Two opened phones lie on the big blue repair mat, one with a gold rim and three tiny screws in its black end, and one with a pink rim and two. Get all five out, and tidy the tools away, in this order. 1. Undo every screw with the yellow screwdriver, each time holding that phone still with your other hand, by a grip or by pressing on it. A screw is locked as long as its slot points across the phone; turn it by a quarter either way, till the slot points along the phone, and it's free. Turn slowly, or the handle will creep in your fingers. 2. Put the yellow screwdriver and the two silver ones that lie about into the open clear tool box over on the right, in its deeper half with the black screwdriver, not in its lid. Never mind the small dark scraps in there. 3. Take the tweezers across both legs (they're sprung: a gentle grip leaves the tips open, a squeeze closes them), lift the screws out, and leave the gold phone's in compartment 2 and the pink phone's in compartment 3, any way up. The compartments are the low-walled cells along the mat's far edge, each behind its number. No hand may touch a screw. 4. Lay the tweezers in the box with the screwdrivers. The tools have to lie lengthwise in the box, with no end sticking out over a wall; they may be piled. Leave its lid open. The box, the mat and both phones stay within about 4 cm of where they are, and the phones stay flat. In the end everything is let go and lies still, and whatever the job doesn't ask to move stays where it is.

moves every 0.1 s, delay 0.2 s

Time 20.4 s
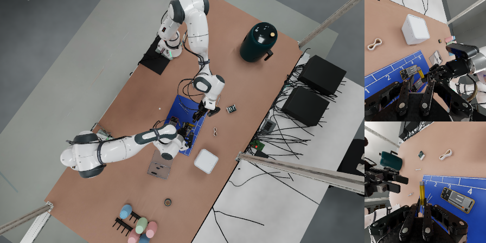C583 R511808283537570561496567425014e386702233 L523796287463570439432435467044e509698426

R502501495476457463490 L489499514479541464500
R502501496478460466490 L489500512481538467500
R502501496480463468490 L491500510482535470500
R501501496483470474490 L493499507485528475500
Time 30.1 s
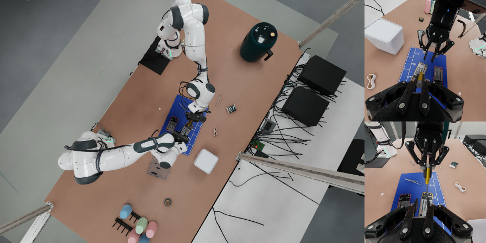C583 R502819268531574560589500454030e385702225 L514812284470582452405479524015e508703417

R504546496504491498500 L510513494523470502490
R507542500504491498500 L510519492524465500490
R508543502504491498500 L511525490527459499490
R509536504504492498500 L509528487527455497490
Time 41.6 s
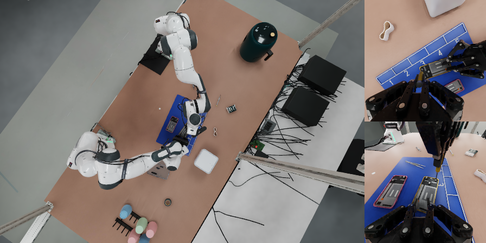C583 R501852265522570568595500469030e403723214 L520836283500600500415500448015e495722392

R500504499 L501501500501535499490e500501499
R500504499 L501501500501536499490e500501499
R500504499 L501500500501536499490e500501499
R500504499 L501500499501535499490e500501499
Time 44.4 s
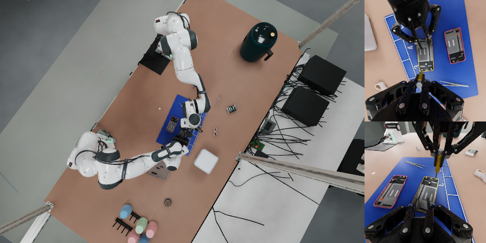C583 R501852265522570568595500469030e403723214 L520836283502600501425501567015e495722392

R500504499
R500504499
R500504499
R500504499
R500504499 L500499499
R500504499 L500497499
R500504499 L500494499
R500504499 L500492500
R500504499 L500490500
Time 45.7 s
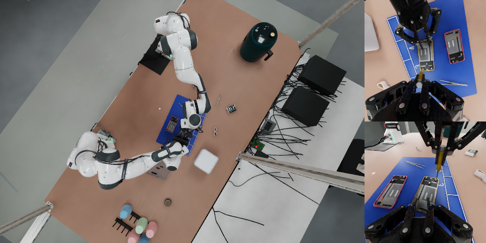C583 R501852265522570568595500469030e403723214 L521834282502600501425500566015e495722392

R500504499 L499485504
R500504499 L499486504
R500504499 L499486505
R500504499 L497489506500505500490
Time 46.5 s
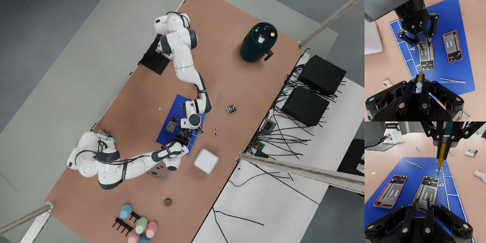C583 R501852265522570568595500469030e403723214 L520829281502600501429501570015e495721393

R500504499 L488493516501550502490
R500504499 L487493517500554501490
R500504499 L486493519500556501490
R500504499 L485495519500556501490
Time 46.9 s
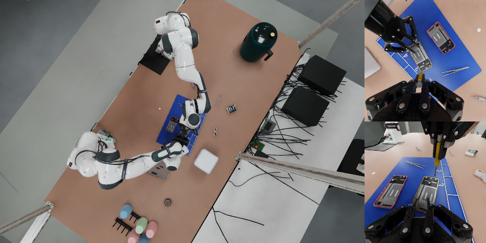C583 R501852265522570568595500469030e403723214 L518829282501600501465500594015e497720394

R500504499 L485497518499557501490
R500504499 L488501515499552501490
R500504499 L490504513499547501490
R500504499 L494507510498535501490
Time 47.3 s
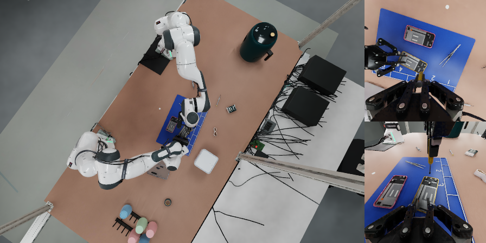C583 R501852265522570568595500469030e403723214 L515828285500600502521498598015e499718396

R500504499 L495509508498526500490
R500504499 L496508506498516500490
R500504499 L496508505498510500490
R500504499 L496507503498506500490
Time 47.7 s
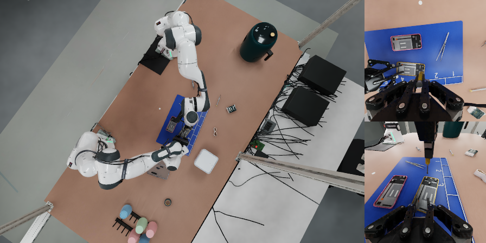C583 R501852265522570568595500469030e403723214 L514830287500600502554498584015e501717397

R500504499 L497508503498504500490
R500504499 L497507502498503500490
R500504499 L497508502498503500490
R500504499 L497508501498503500490
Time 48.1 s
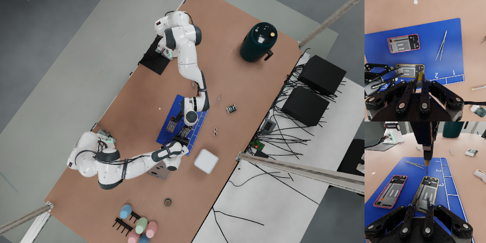C583 R501852265522570568595500469030e403723214 L513832288500600502556498583015e501717397

R500504499 L497508501498503500490
R500504499 L497507501498503501490
R500504499 L497506501498503501490
R500504499 L497505501498503501490
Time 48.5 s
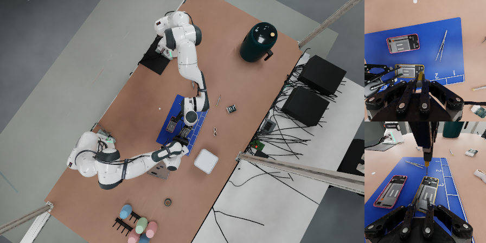C583 R501852265522570568595500469030e403723214 L513833288500600502557498582015e501718397

R500504499 L497504501498503501490
R500504499 L497504501498503501490
R500504499 L497503502
R500504499 L497502502
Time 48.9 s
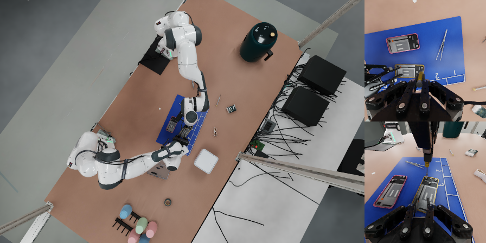C583 R501852265522570568595500469030e403723214 L513833288500600502558498582015e501718397

R500504499 L497502501
R500504499 L497502501
R500504499 L497502501
R500504499 L497502501
R500504499 L497502501
R500504499 L497501502
R500504499 L498500502
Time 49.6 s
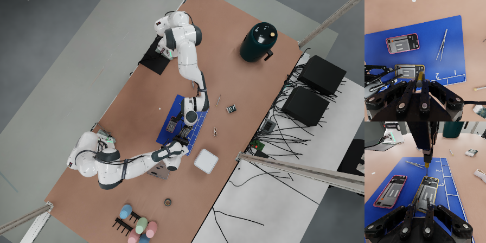C583 R501852265522570568595500469030e403723214 L513833288500600501558499581015e501718397

R500504499 L499499502
R500504499 L499498502
R500504499 L499497502
R500504499 L498497502
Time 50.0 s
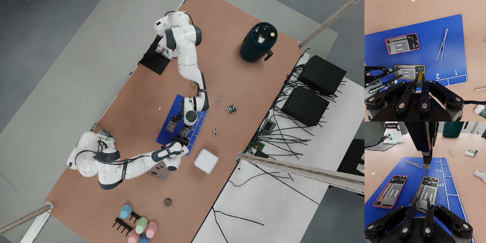C583 R502852265522570568595500469030e403723214 L513834288500600501559499581015e501718397

R499504499 L498498501499499500490
R499504499 L498499501
R499504499 L498500502
R500504499 L498500502500498500490
R500504499 L499499502
R499504499 L499499502
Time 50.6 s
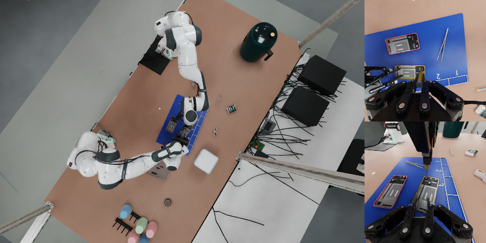C583 R502852265522570568595500469030e403723214 L513835287500600500559500581015e501718397

R499504499
R500504499 L499500501
R499504499
R500504499 L499501501
R500504499
R499504499
R499504499 L500501501
R499504499 L500501500
R499504499 L500502500
R499504499 L500502500
R499504499 L500502500
R499504499 L500502500
R499504499 L500502500
R499504499 L500502500
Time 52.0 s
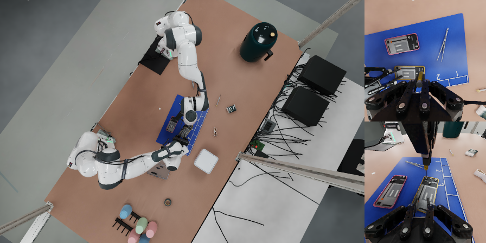C583 R502852265522570568595500469030e403723214 L512836288500600500559500581015e501718397

R499504499 L500502500
R499504499 L500502500
R499504499 L500502501
R499504499 L500502501
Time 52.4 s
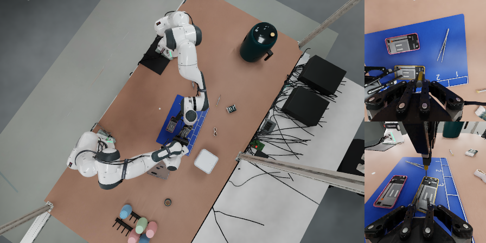C583 R502852265522570568595500469030e403723214 L512836288500600500558500582015e501718397

R499504499 L499502501
R499504499 L499502501
R499504499 L499502501
R499504499 L499502501
R499504499 L499502501
R499504499 L501502502
R499504499 L502502504
R499504499 L502502504
R499504499 L502502504
R499504499 L501502504
R499504499 L501502503
R499504499 L501502503
R499504499 L501502503
R499504499 L501502503
R499504499 L501502503
R499504499 L501502503
R499504499 L501502503
R499504499 L501502503
R499504499 L501502504
R499504499 L500502504
R499504499 L500502504
R499504499 L500502504
R499504499 L500502504
R499504499 L500502504
R499504499 L501502503
R499504499 L501502503
R499504499 L501502503
R499504499 L501502503
R499504499 L500502503
R499504499 L500502503
R499504499 L500502503
R499504499 L500502503
R499504499 L500502503
R499504499 L500502503
R499504499 L500502503
R499504499 L500502503
R499504499 L500502503
R499504499 L500502503
R499504499 L500502503
R499504499 L500502503
R499504499 L500502503
R499504499 L500502503
R499504499 L500502503
R499504499 L501502503
R499504499 L501502504
R499504499 L501502504
R499504499 L501502504
R499504499 L501502504
R499504499 L501502503
R499504499 L501502503
R499504499 L500502503
R499504499 L500502503
R499504499 L500502503
R499504499 L500502503
R499504499 L500502503
R499504499 L500502503
R499504499 L500502503
R499504499 L500502503
R499504499 L500502503
R499504499 L500502503
R499504499 L500502503
R499504499 L500502503
R499504499 L500502503
R499504499 L500502503
R499504499 L500502503
R499504499 L500502503
R499504499 L500502503
R499504499 L500502502
R499504499 L500502502
R499504499 L500502502
R499504499 L500502502
R499504499 L500502502
R499504499 L500502502
R499504499 L500502502
R499504499 L500502502
R499504499 L500502502
R499504499 L500502502
R499504499 L500502502
R499504499 L500502502
R499504499 L500502502
R499504499 L500502502
R499504499 L500502503
R499504499 L500502503
R499504499 L500502503
R499504499 L500502503
R499504499 L500502503
R499504499 L500502502
R499504499 L500502502
R499504499 L500502502
R499504499 L500502502
R499504499 L500502502
R499504499 L500502502
R499504499 L500502502
R499504499 L499502502
R499504499 L499502502
R499504499 L499502502
R499504499 L499502502
R499504499 L499502502
R499504499 L499502502
R499504499 L499502502
R499504499 L500502503
R499504499 L500502503
R499504499 L500502503
R499504499 L500502503
R499504499 L500502503
R499504499 L500502502
R499504499 L500502502
R499504499 L500502502
R499504499 L500502502
R499504499 L500502502
R499504499 L500502502
R499504499 L500502502
R499504499 L499502502
R499504499 L499502502
R499504499 L499502502
R499504499 L499502502
R499504499 L499502502
R499504499 L499502502
R499504499 L499502502
R499504499 L500502502
R499504499 L500502502
R499504499 L500502502
R499504499 L500502502
R499504499 L500502502
R499504499 L500502502
R499504499 L500502502
R499504499 L500502502
R499504499 L500502502
R499504499 L500502502
R499504499 L500502502
R499504499 L500502502
R499504499 L500502502
R499504499 L500502502
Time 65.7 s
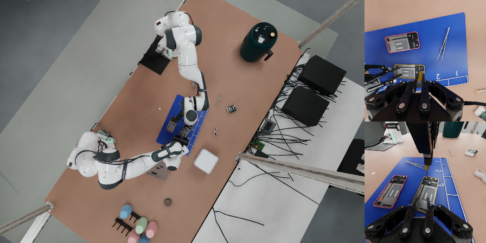C583 R502852265522570568595500469030e403723214 L514836287500600499557500582015e501718397

R499504499 L500502502
R499504499 L499502502
R499504499 L500502502
R499504499 L499502502
R499504499 L499502502
R499504499 L500502502
R499504499 L501502503
R499504499 L500502503
R499504499 L500502503
R499504499 L500502502
R499504499 L500502502
R499504499 L500502502
R499504499 L500502502
R499504499 L500502502
R499504499 L500502502
R499504499 L500502502
R499504499 L500502502
R499504499 L500502502
R499504499 L500502502
R499504499 L500502502
R499504499 L500502502
R499504499 L500502502
R499504499 L500502502
R499504499 L500502502
R499504499 L500502502
R499504499 L500501502
R499504499
R499504499 L500500502
R499504499
R499504499 L500499501
R499504499
R499504499
R499504499
R499504499
R499504499
R499504499
R499504499
R499504499
R499504499
R499504499
R499504499
R499504499
R499504499 L500498499
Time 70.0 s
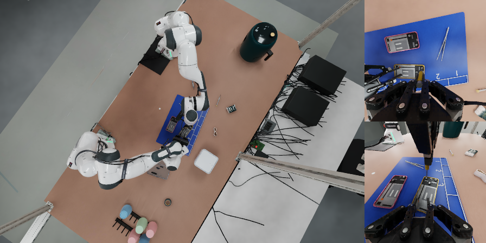C583 R502852265522570568595500469030e403723214 L514836288500600500558500582014e501718397

R499504499 L500497497
R499504499 L500497497
R499504499 L500497497500499500490e500500500
R499504499 L500497497500496500490e500500500
R499504499 L500497498500492500490e500500500
R499504499 L500497498500487500490e500500500
R499504499 L500497498500481500490e500500500
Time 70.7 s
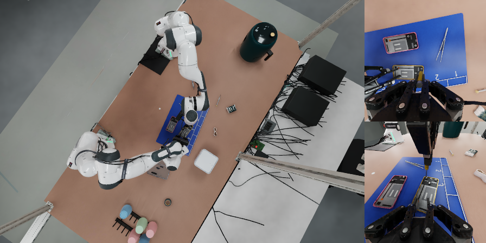C583 R502852265522570568595500469030e403723214 L514836289500600501557499582015e501718397

R499504499 L500497498500477500490e500500500
R499504499 L500498498500473500490e500500500
R499504499 L500498499500470500490e500500500
R499504499 L500498499500468500490e500500500
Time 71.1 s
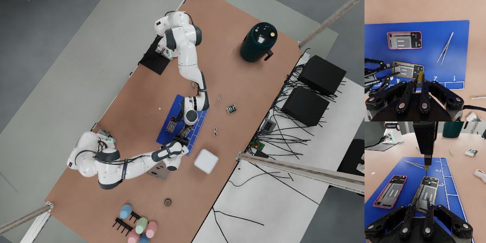C583 R502852265522570568595500469030e403723214 L514836289500600501542499591015e501718397

R499504499 L500498499500465500490e500500500
R499504499 L500498499500464500490e500500500
R499504499 L500498500500462500490e500500500
R499504499 L500499500501461500490e500500500
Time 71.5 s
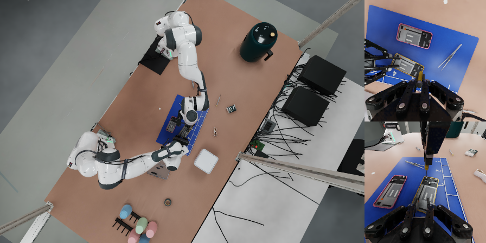C583 R502852265522570568595500469030e403723214 L514836289500600501512499599015e501718397

R499504499 L500499500501461500490e500500500
R499504499 L500499500501461500490e500500500
R499504499 L500499500501462500490e500500500
R499504499 L500499501501463500490e500500500
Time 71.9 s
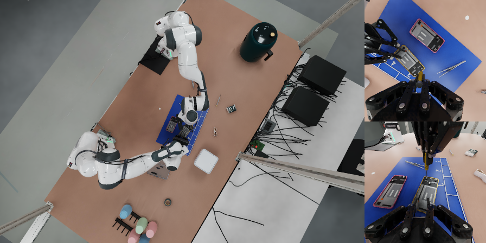C583 R502852265522570568595500469030e403723214 L514836289499600502474498596015e501718397

R499504499 L500499501501464500490e500500500
R499504499 L500500501501466499490e500500500
R499504499 L500500501501468499490e500500500
R499504499 L500500501501471499490e500500500
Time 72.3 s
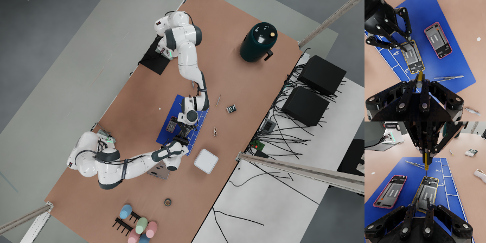C583 R502852265522570568595500469030e403723214 L513836290498600502441497581015e501718397

R499504499 L500500501501475499490e500500500
R499504499 L500500501501479499490e500500500
R499504499 L501500501500483500490e500500500
R499504499 L501500501500488500490e500500500
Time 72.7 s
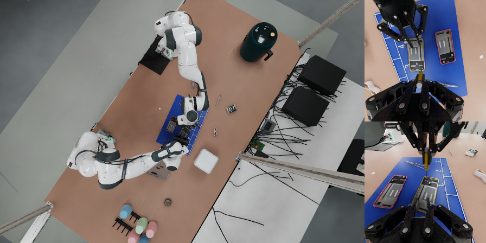C583 R502852265522570568595500469030e403723214 L513836290498600503421497561015e501718397

R499504499 L501500500500492500490e500500500
R499504499 L501500500500495499490
R499504499 L501500500500496499490
R499504499 L501500500500496499490
